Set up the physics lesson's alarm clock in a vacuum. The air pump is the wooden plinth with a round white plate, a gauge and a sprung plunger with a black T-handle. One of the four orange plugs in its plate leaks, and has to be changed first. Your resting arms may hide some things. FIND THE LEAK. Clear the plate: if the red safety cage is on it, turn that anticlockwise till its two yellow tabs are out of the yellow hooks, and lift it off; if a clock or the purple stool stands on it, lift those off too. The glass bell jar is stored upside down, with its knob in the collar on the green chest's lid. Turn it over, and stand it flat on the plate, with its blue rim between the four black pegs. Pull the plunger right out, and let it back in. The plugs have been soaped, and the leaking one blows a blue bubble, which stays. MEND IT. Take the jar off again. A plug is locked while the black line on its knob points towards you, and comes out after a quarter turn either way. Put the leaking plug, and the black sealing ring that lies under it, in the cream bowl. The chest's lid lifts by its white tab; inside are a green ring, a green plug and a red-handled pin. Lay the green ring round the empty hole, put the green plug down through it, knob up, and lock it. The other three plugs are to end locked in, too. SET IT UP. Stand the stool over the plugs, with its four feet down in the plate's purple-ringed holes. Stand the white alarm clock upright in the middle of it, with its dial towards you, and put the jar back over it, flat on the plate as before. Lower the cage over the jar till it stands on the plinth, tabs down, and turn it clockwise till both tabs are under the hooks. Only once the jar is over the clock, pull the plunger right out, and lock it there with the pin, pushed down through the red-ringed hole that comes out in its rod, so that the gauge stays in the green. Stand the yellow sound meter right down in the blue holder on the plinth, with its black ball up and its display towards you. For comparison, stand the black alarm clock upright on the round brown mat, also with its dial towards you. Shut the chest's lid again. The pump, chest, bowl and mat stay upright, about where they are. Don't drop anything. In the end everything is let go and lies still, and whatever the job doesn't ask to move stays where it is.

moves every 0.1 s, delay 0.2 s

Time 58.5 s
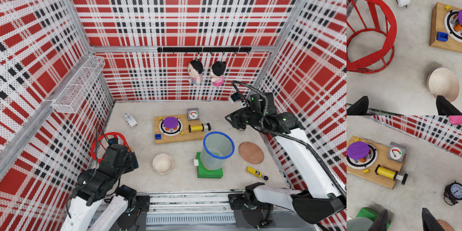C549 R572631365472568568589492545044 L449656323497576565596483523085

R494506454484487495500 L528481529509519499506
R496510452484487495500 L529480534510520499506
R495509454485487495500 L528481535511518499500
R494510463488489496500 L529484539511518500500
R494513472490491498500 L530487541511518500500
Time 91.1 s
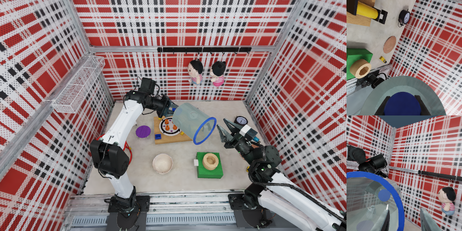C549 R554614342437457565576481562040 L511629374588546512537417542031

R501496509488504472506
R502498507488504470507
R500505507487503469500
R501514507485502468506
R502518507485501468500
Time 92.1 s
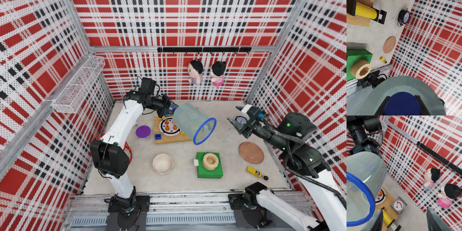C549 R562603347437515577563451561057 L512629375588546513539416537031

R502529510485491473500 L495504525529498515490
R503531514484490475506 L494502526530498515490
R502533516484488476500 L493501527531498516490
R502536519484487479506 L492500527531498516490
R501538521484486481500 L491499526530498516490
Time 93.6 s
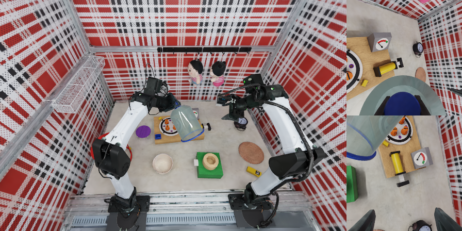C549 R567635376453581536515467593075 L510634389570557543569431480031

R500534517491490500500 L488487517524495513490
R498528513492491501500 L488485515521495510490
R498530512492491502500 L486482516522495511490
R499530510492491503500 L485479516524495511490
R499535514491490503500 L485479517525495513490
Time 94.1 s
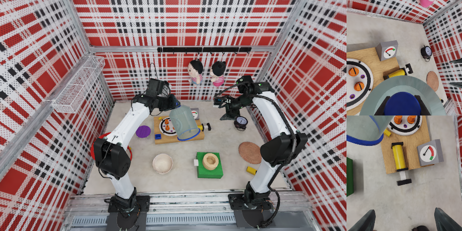C549 R569647384455586524507476597075 L510636392564558550575441471031

R498529510492492503500 L486480514522495511490
R497532508492492503500 L486479515523494511490
R497532506492492504500 L485479516524494512490
R498538509491492504500 L484478517525493513490
R498532506492493504500 L485476516523494511490
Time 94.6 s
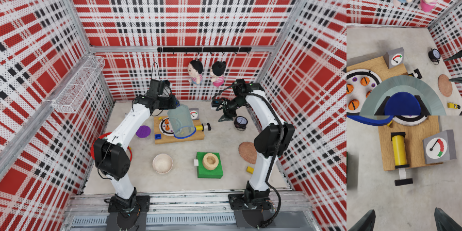C549 R570658390455588515500484599075 L509636395559557557580453464031

R497534504492493504500 L484475516524493511490
R496534504493493505500 L483475517525493512490
R495539506492493505500 L482476517526492514490
R492544505492493505500 L481478519529492517490
R489541503493494505500 L479480521530491518490
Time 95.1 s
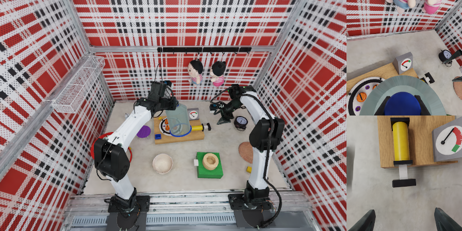C549 R571673394454589503494493600075 L507638398552555565585469457031

R489527500496495506500 L480478518527491515490
R491516496496496506500 L480483517524491512490
R492511494496497505500 L480488516521491510490
R493510492495497505500 L478493517520490510490
R493510492495498505500 L478495519517489509490
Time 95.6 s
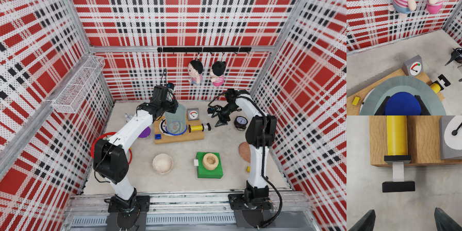C549 R571682397454589500491495599075 L507641399548551571586485452031

R493510491495498505500 L477498519515488509490
R494510491494498505500 L475501518513487509490
R495508492495498504500 L474504517511487510490
R496505494497498502500 L473506516510487510490
R498502495 L473510515509487511490
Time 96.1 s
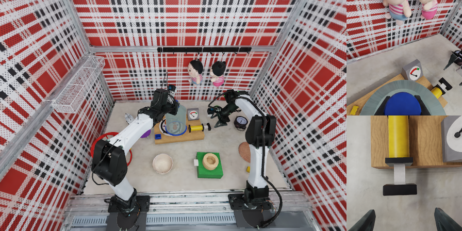C549 R570683397451587499490496599075 L509641400551544574585488449031

R499500496 L472512515508487511490
R500499497 L472513514507487511490
R500499498 L471513514505486512490
L471513513505486512490
L470514512504486512490
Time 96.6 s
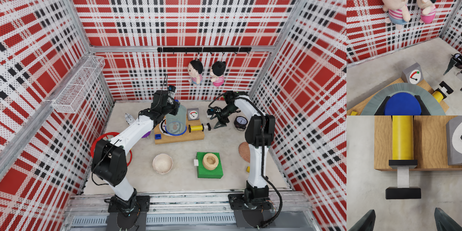C549 R569684395450586496489498599075 L510641401551540576585489448031

L470513512504486512490
L470513512504486512490
L471513512503486512490
L471513513502486512490
L471513513501486512490
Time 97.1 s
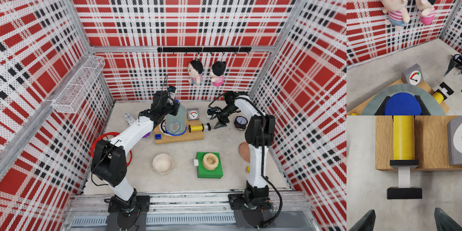C549 R569684395450586496489499599075 L510641400552538577585490448031

L471512513501486511490
L472511513501486510490
L474510512500486507490
L489493509503492501490
L491494509503492501490
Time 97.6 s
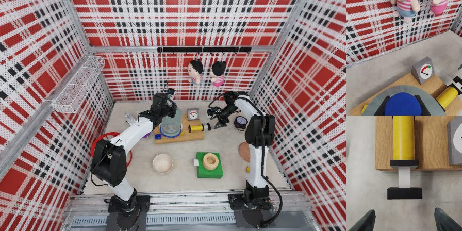C549 R569684395450586496489499599075 L505646401544543579588497452031

L491494509503492501490
L491494509503492501490
L491494508503493501490
L492494508503493501490
L492494508503493501490
L492494508503493501490
L492494508503493501490
L492494508503493501490
L492494508503493501490
L490495509509492499490
L489495510514492497490
L489496512520492495490
L489496517523491494490
L492499521520491495490
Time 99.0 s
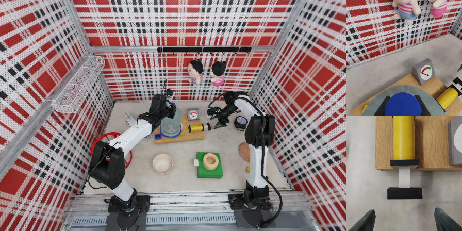C549 R569684395450587496489499599075 L504646400545539581588497453031

L494502524516492497490
L495503523512493498490
L495505521509493498490
L494507519507493498490
L494507518506493498490
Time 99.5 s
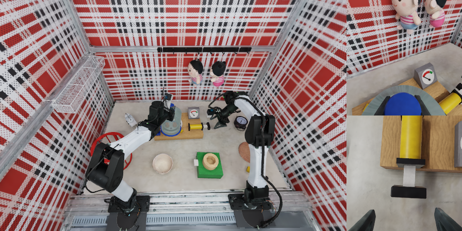C549 R569684395450587496489499599075 L503646400545526586589500454031

L494507518505493498490
L494506517504493498490
L494506517504493498490
L494506517503493498490
L494506517503493498490
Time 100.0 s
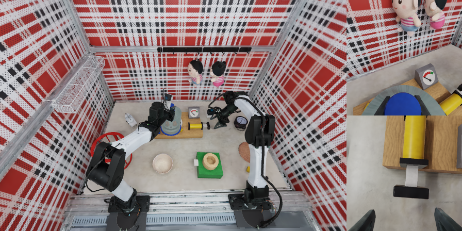C549 R569684395450587496489499599075 L503646400544524586589502454031

L494506517503493498490
L494506517503493498490
L494506517503493498490
L494506517503493498490
L494506517503493498490
L494506517503493498490
L494506517503493498490
L496505513503494498490
L497504510502495498490
L498503507502496499490
L499503504502497499490
L499502502501498499490
L500501499
L501499497500499500490
L501498495499500500490
L501494496
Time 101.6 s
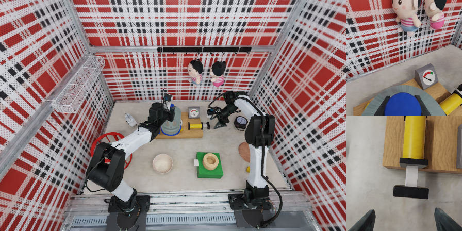C549 R569684395450587496489499599075 L503647400545523587589502454031

L502490496
L502483496
L502476496
L502468496
L502460496
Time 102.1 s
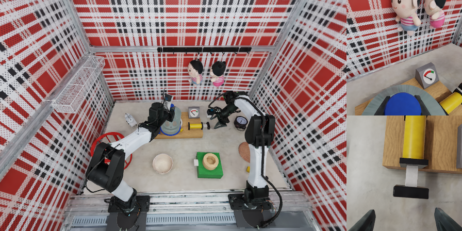C549 R569684395450587496489499599075 L503647400544525586589504454031

L503460495503500496490
L504460496505500495490
L504460496507501494490
L505460496507501494490
L505460496508501494490
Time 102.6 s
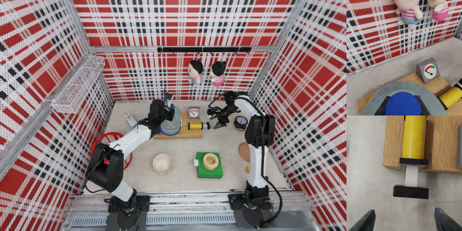C549 R569684395450587496489499599075 L502647400542532585589504454031

L505460497508501493490
L505460497508501493490
L506462498508501493490
L507466499508502493490
L510474500507503493490
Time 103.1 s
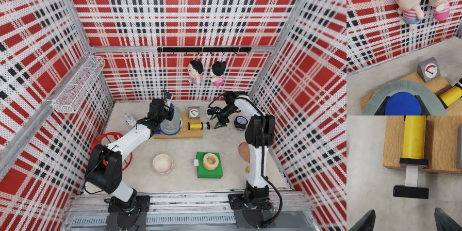C549 R569684395450587496489499599075 L501645399541533585590504456031

L510481501506503494490
L509486501505503495490
L508493499503503496490
L506500498500503497490
L505503498499502498490
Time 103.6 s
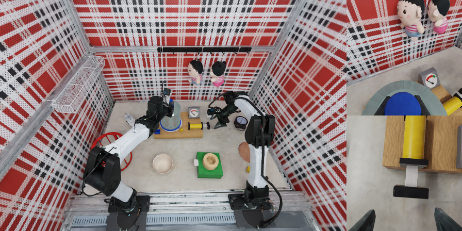C549 R569684395450587496489499599075 L501636400541524588590504457031

L505506497498502499490
L504507497498502500490
L503507498
L501507499
L500506499
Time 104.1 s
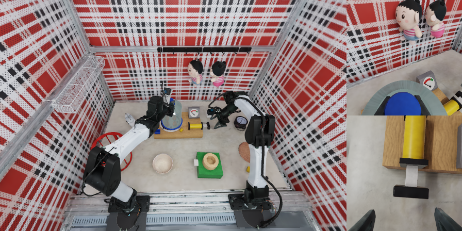C549 R569684395450587496489499599075 L502635400543523588590503456031

L499506500
L499506500
L499506500
L498506509497500502490
L498506518496499503490
L498505526495499503490
L498503532495499504490
L496504532495499504490
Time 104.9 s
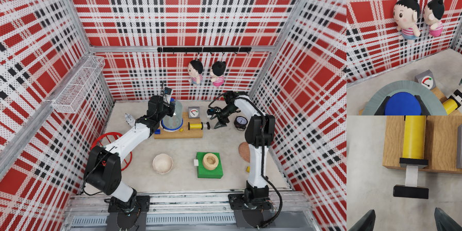C549 R569684395450587496489499599075 L503636401544524587589502454031

L497504530495500504490
L498505521496500504490
L498513513497500504490
L498519507497500503490
L498518506497500503490
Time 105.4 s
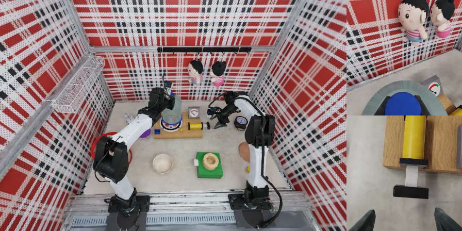C549 R569684395450587496489499599075 L503635411542528586589502455031

L498522506497500503490
L498524507498500503490
L497526507498500503490
L497525507498500503490
L497522508
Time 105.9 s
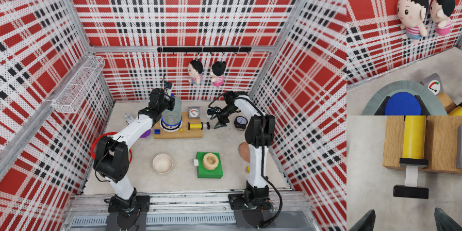C549 R569684395450587496489499599075 L503638410543529586589502455031

L497516508
L497515508
L497515507
L497515507
L497514507
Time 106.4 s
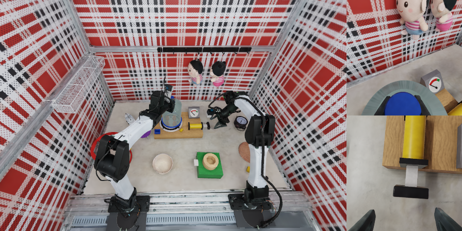C549 R569684395450587496489499599075 L503642411543530585589502454031

L497513507
L497512507
L497511506
L498508503
L499503501
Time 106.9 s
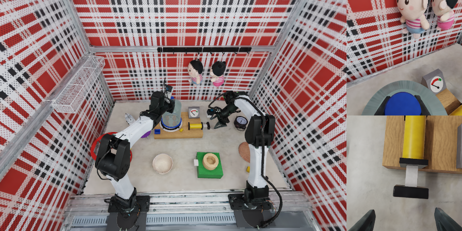C549 R569684395450587496489498599075 L503644412543530585589503455031

hold
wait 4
L500503500
L500506500
L499509500
L499509501
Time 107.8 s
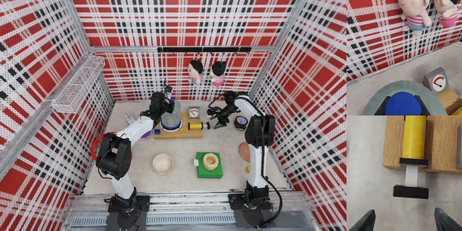C549 R569684395450587496489498599075 L502646412542531585589504455031

L500509501
L500509502
L500507501
L500505501
L500505501
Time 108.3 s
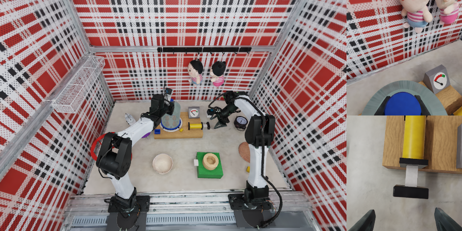C549 R569684395450587496489498599075 L502649412542531585589504455031

L500505501
L499505501
L499505501
L499505501
L499505501
L499505501
L499505501
L499505500
L499505500
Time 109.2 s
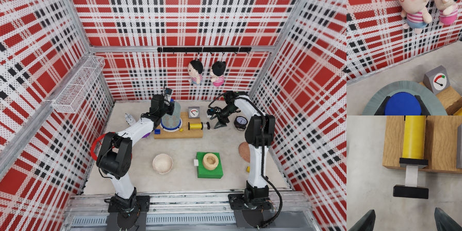C549 R569684395450587496489498599075 L502649412543530585589503454031

L499504500
L499504500
L499504500
L499504500499499500532
L499504500499500500532
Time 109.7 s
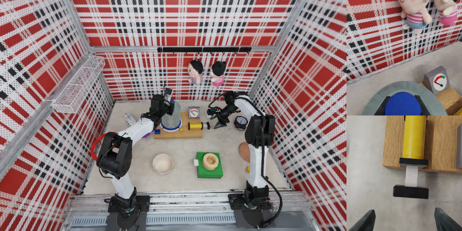C549 R569684395450587496489498599075 L502649413543529585589503454031

L500505499498500500520
L500508497497500501500
L500508497496500501500
L501508497496500501500
L496504488497500501500
L492500479
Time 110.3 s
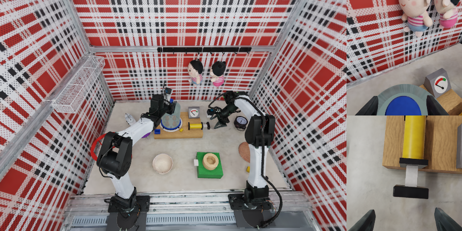C549 R569684395450587496489498599075 L502648413543528586589503455061

L486492467496499500500
L481486459494497500500
L480482459494496500500
L477481459491492499500
L475486459488489499500
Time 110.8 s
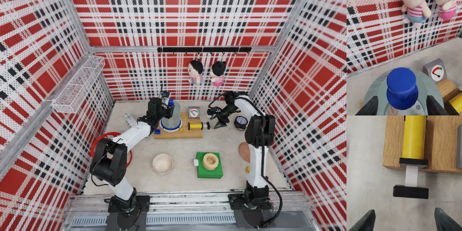C549 R569684395450587496489498599075 L498649404542533585589502455061

L477493464487489500500
L478508465484487501500
L477519465482485501500
L480519471485487501500
L481525475487487501500
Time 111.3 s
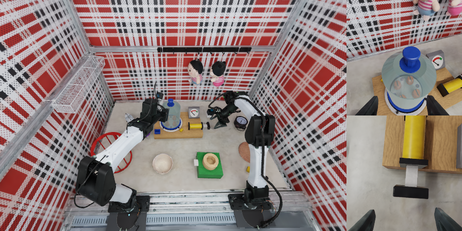C549 R569684395450587496489498599075 L489646391530546584595496468061

L482531478489487502500
L483537479489486502500
L484538483490487502500
L485535487493487502500
L487535491495488502500
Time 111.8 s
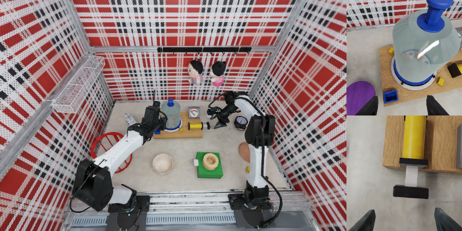C549 R569684395450587496489498599075 L484660384517560578598496482061

L492525494497491501500
L493525499498492501500
L494523502500492501500
L495524502500493501500
L496522501500493501500
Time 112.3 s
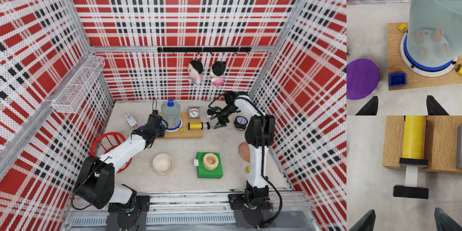C549 R569684395450587496489498599075 L479675380507568573600498493061

L498512502501495500500
L499506505502496500500
L499505506503496500500
L498506506502497500500
L497507505502497500500
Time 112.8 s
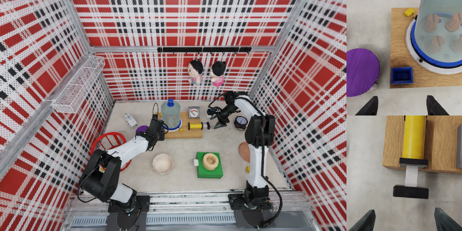C549 R569684395450587496489498599075 L478684380502571571600500498061

L497505505502497500500
L498504505502497500500
L497504505501497500500
L497503505501497500500
L496501504502497500500
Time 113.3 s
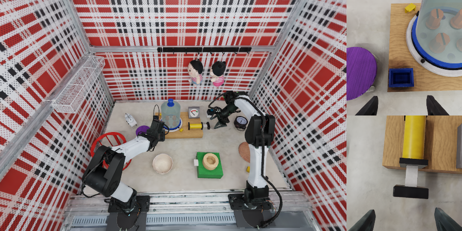C549 R569684395450587496489498599075 L478688381501571570600500499061

L496499503502497500500
L496497502502498500500
L496497502
L496497502
L496498501
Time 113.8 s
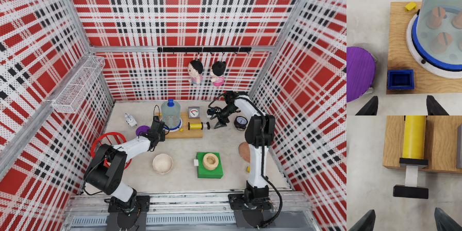C549 R569684395450587496489498599075 L478689382501571571600500499061

L497498501
L498498500
L499498501
L499498500
L500498500
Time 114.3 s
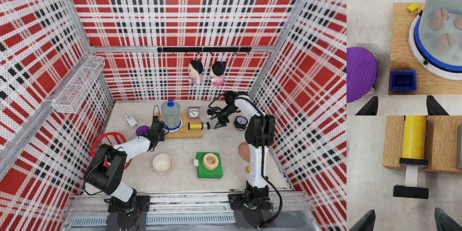C549 R569684395450587496489498599075 L477689382499570571600500501061

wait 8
R495506502499504500500 L500503505
R491511504499507500500 L500508509500499500500
R491511503499506500500 L500508509
R491513502499506500500 L501513510
R493512503500506500500 L502513511
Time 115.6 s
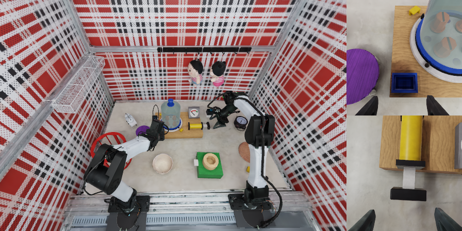C549 R568685396450587497491498600075 L477689383499570572600500502061

R495511502499506500500 L502510510
R495510502500504500500 L503508510
R495510502 L503506511
R495511500 L503507511
R496509500 L503506510
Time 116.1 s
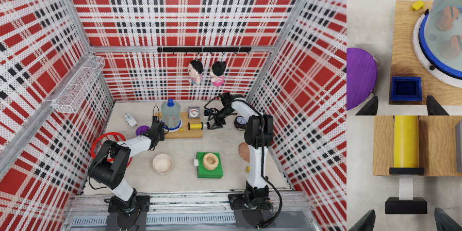C549 R565689397450587500496498600075 L476693385498570571600500503061

R497508500 L504504510
R497509499 L505503510
R497510498 L505503509
R498510497 L505502508
R499507498 L505501507500502500465
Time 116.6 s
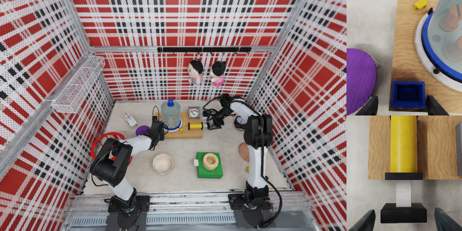C549 R563691397450586501497497600075 L476694386497570571600500504061

R500506498 L505501507500502500465
R500505498 L504501506500502500482
R500505498 L500501506500500502489
R500505498 L500501506500500502489
R500505498 L500501506500500502489
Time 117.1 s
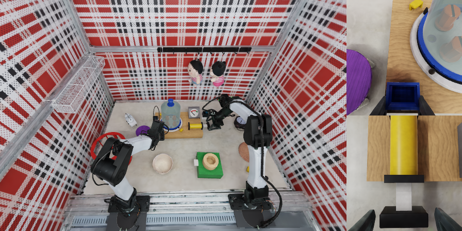C549 R563691397450586501497497600075 L477694386499570571600498502038

R500504498498501500464 L500501506
R501503499499500500464 L500501506
R501502500499500500481 L500501506
R501502500500500500488 L500501506
R501502500500500500488 L500501506
